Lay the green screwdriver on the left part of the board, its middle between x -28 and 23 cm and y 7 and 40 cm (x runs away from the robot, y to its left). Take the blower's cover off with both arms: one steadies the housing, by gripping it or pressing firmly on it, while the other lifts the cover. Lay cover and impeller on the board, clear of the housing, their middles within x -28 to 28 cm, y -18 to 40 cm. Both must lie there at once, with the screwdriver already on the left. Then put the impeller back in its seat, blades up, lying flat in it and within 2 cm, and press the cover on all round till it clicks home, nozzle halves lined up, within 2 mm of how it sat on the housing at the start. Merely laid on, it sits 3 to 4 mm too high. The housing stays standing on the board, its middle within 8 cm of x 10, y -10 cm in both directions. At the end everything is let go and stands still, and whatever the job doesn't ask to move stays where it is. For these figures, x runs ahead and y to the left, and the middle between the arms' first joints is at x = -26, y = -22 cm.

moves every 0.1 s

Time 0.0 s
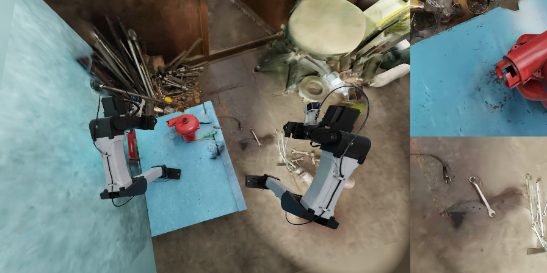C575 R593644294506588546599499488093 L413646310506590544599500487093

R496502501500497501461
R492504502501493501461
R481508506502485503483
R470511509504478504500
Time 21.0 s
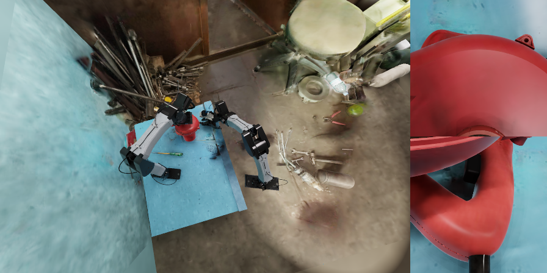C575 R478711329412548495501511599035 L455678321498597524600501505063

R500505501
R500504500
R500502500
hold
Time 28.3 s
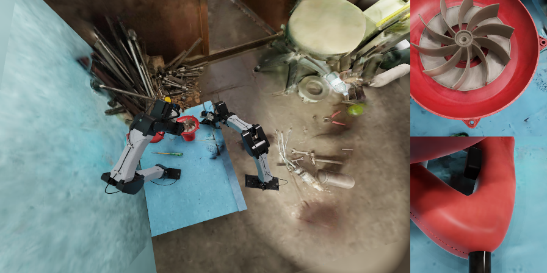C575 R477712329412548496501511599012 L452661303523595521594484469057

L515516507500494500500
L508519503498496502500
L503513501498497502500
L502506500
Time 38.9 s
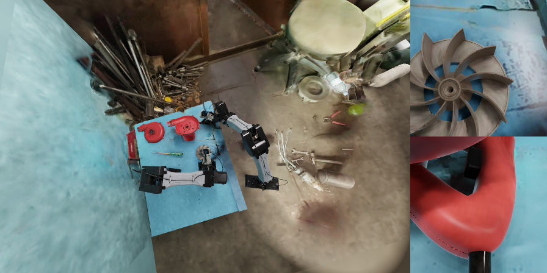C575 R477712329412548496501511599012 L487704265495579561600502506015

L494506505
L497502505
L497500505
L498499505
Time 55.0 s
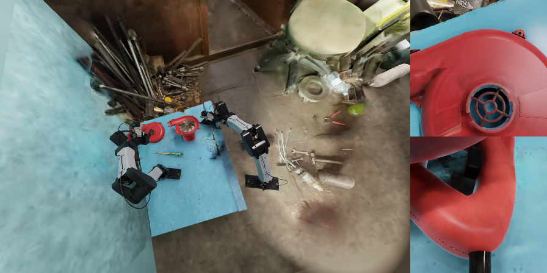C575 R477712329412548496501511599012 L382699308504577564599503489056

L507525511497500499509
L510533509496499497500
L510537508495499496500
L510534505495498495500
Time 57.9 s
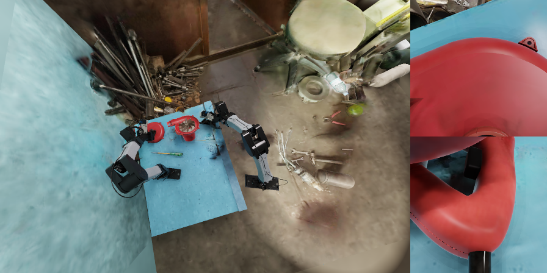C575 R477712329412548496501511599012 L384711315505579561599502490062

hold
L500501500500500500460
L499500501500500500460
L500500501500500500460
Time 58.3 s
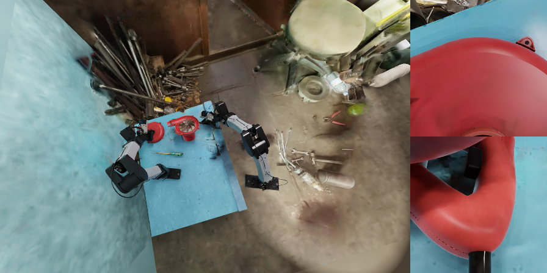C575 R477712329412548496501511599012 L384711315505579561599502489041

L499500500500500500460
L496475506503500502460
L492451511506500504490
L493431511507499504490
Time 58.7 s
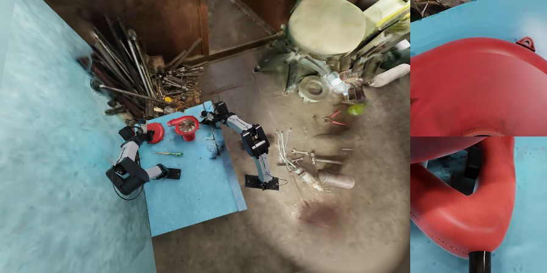C575 R477712329412548496501511599012 L385706314507581559599499490041

L492418512508499505490
L495418509506499504490
L496423506504498502490
L495421507504498503490
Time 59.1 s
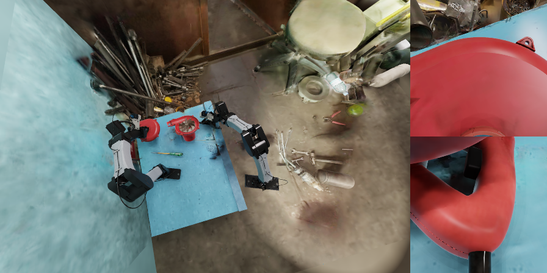C575 R477712329412548496501511599012 L386686313508582556600497491041

L494414509506498504490
L503411511507497505490
L513415511506497505490
L536441511503496503490
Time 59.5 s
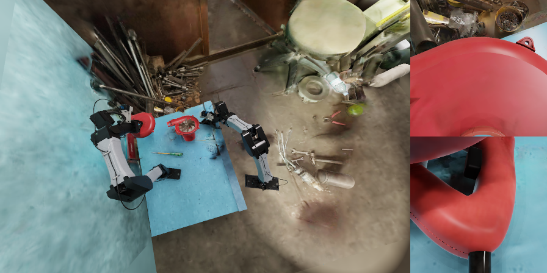C575 R477712329412548496501511599012 L390662315506582557600499491041

L551464512502494503490
L562482508499492501490
L562486505498489501490
L559486506499486501490
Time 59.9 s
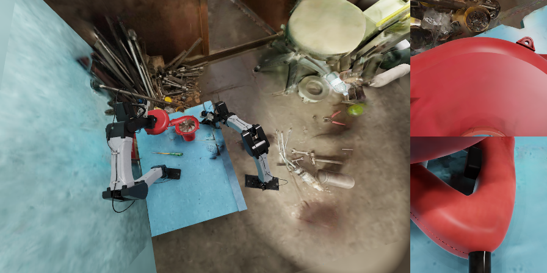C575 R477712329412548496501511599012 L416659317508586551599499487041

L557484509501485502490
L556485512501484501490
L557488513500483501490
L557490515500483500490
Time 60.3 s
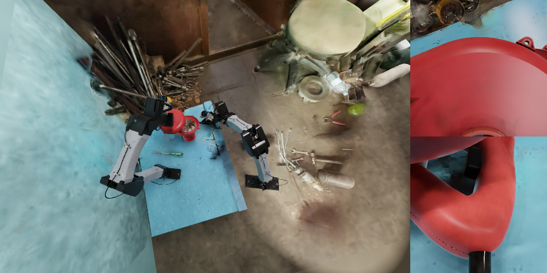C575 R477712329412548496501511599012 L440659318504589545600501491041

L559490516501484500490
L540503515494486499490
L522514514488488498490
L506521512486491498490
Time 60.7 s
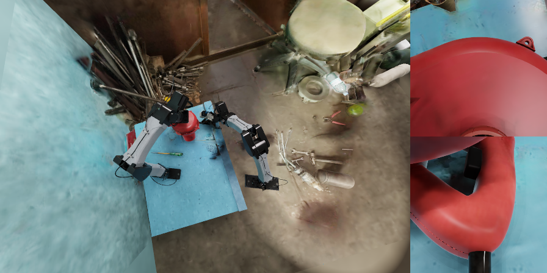C575 R477712329412548496501511599012 L454665320497595532600503499041

L503522511486494496490
L500515509493496496490
L500510508498497496490
L500503506502498497490
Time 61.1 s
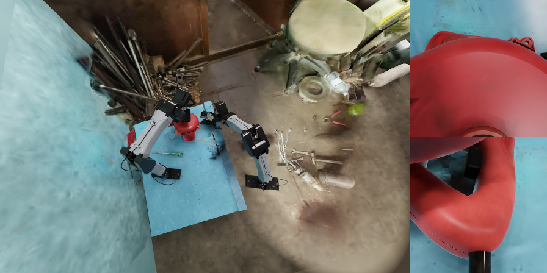C575 R477712329412548496501511599012 L456672322498597522600501502041

L497502503
L496498503
L496496503
L496496503
L497496503
L497496503
L497496503
L497496503
L497496503
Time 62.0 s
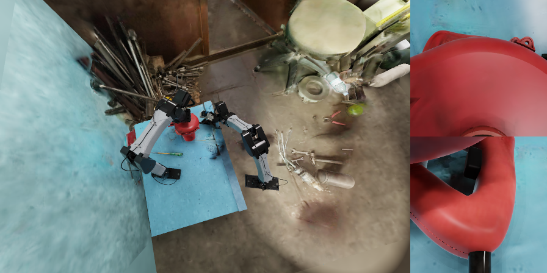C575 R477712329412548496501511599012 L455673322498597522600501503041

L498496502
L499496502
L499497501
L499497501
L499497501
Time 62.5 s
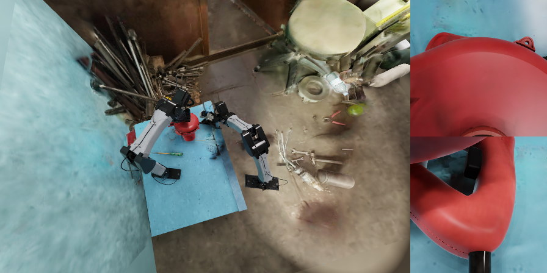C575 R477712329412548496501511599012 L455673323499597523600501504041

L499497500
L499497500
L499497500
L500497500
L500497500
L500497500
L500497500
L500497500
L500497500
L500497500
L500502499
L500508499
L499514497
L499516496
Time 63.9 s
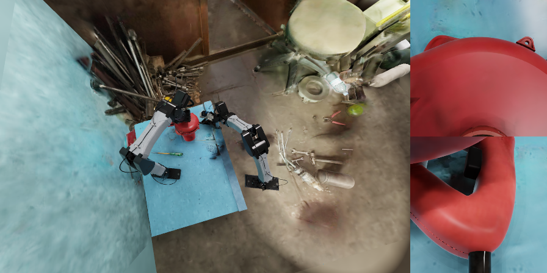C575 R477712329412548496501511599012 L455675323499597524600500504041

L499515496
L500514496
L501512497
L501512497497501501490
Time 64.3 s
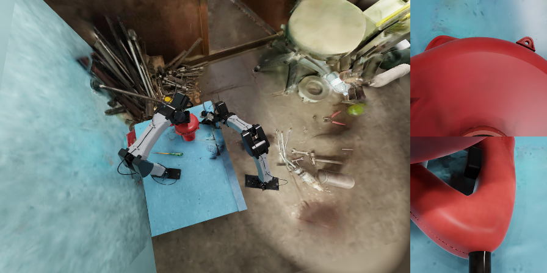C575 R477712329412548496501511599012 L454676322500597526600499505041

L501511498497500501490
L502510498497500501490
L502510498497501501490
L502509498497501501490
L502509498497501501490
L502509498497501501490
L502509498497501501490
L502509498497501501490
L501509498497501501490
L501509499497500501490
L500504499497500502514
L500500500498500502512
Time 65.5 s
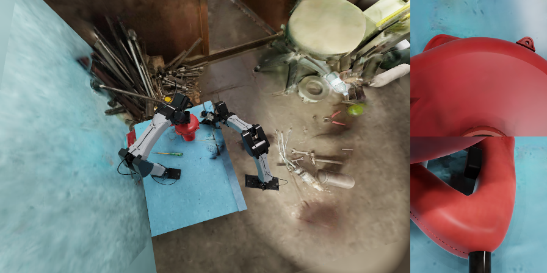C575 R477712329412548496501511599012 L454677322500597525600499504047

L500500501498500501510
L502498503
L502502503
L502507502
L502512501
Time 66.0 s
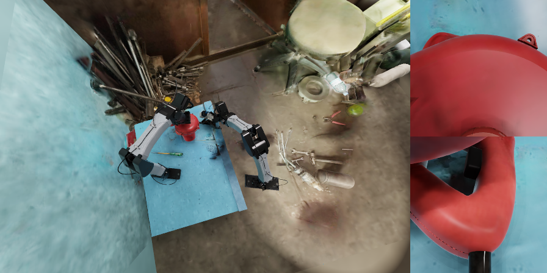C575 R477712329412548496501511599012 L454678322500597525600499504052

L501517499
L500517497
L498518494497500502500
L498515493496500502500
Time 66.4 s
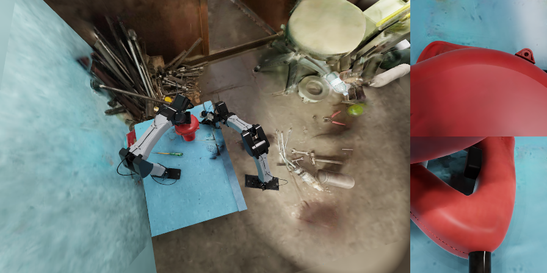C575 R477712329412548496501511599012 L454680323501596528600498505052

L498515492495500502500
L498515492495500503500
L498515492494500503500
L498515492494500503500
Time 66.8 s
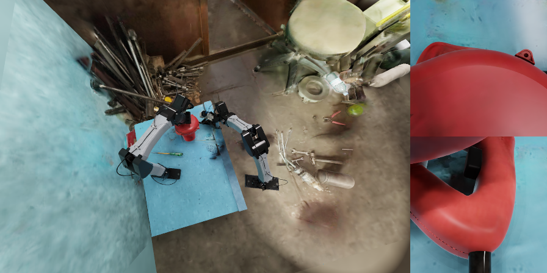C575 R477712329412548496501511599012 L454680324501596529600498505052

L498515492494500503500
L498515492494500503500
L498515492494500503500
R500494500500500500531 L499507496494500503510
R500488500500500500531 L499500500494500503510
R501465504503499502521 L501500502495500502505
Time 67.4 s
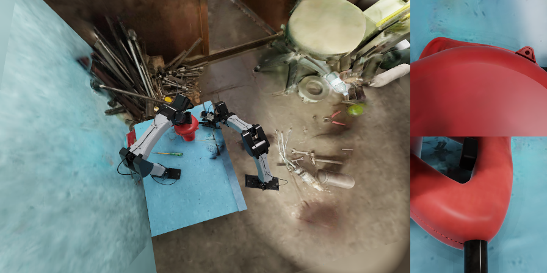C575 R478714329414551496503514599042 L454680323499597526600499505061

R500440508507498505500 L502500504
R505427510510497507500 L504483505501501499500
R512422511512497508500 L506466508503501498500
R529437507509497507500 L506451503506501498500
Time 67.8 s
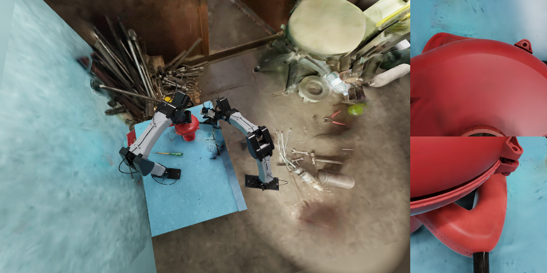C575 R482701330414552498505512599042 L454674323500597525600499505061

R540453503505496505500 L504446495507500499500
R541464499503495505500 L501451487507500500500
R537467498504495506500 L502451485509500501500
R527466497506494507500 L500454486509499501500
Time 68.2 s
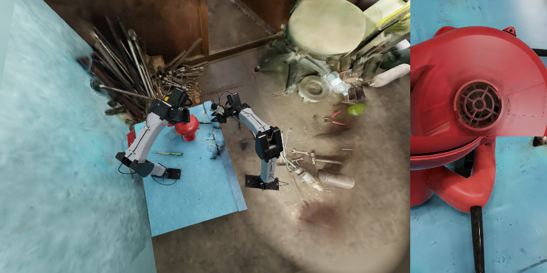C575 R497695331416554497507517598042 L455662318500596526600499503061

R521465496506494507500 L499458489509499501500
R513467497507494508500 L498468493508499501500
R508468500507494508500 L498476495506499501500
R502470500507495508500 L498482498505499501500
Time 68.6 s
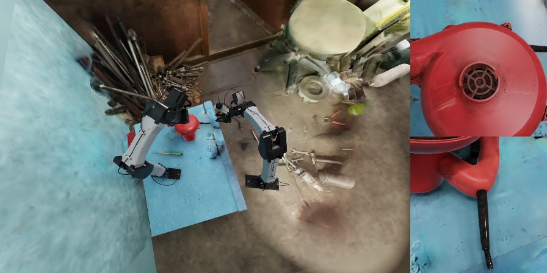C575 R503693330416554495506518598042 L455655315499596530600500504061

R498471502508495508500 L499485500505499500500
R497473501507496508500 L499488500505500500500
R496473501507496507500 L499489500504500500500
R497473501506496507500 L499489500504500501500
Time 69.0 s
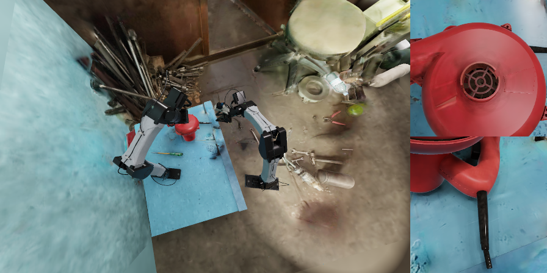C575 R503693330416554495505517598042 L455654315499595530600500504061

R497473501506496507500 L499489500504500501500
R496474501506497507500 L500489500504500500500
R496475501506497507500 L500489500504500500500
R497475501505497507500 L500489500504500500500
R497476500505497507500 L500489500504500500500
R497475501505497507500 L500489500504500500500
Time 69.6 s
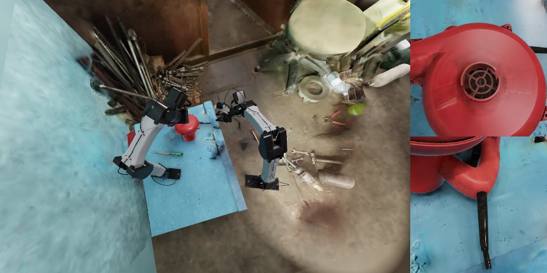C575 R503692330416554495504516599042 L455654315499595530600500504061

R497475500505497507500 L500489500504500500500
R497475501505497507500 L499490500504500500500
R497475501505497507500 L498493499
R497475501505497507500 L499496499
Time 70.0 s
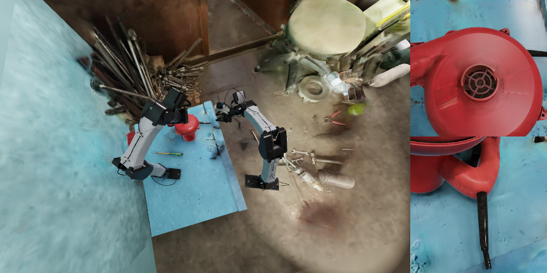C575 R503692330416554495504516599042 L455652315499594533600499504061

R497475501505497507500 L499498500
R497475501505497507500
R497478500505497506500
R498484500504498505500
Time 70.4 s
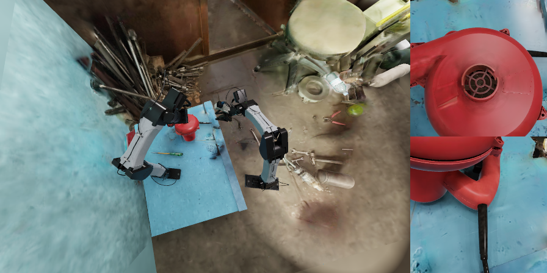C575 R502688330414550495502513599042 L455652315499594533600499504061

R499492500502499503500
R499498500
hold
hold
hold
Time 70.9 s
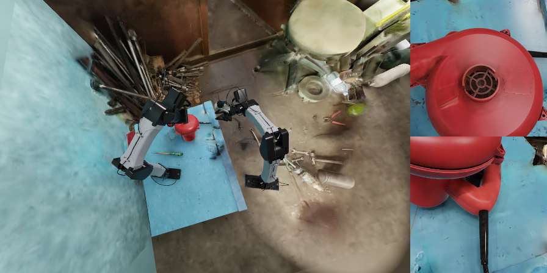C575 R502686330413549495501512599042 L454652315499594534600500505061

hold
hold
hold
hold
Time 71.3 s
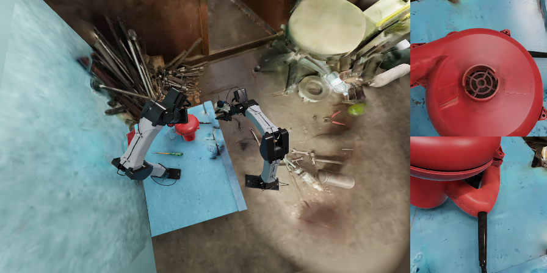C575 R502686330413548495501511599042 L454652315499594534600500505061

R501502499
R501502499
R501502499
R501502499
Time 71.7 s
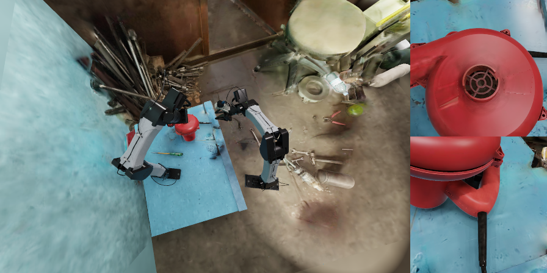C575 R502686330412548495501511599042 L454652315499594534600500505061

R501502499
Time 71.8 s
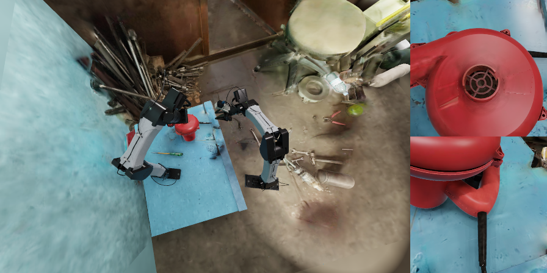C575 R502686330412548495501511599042 L454652315499594534600500505061

done
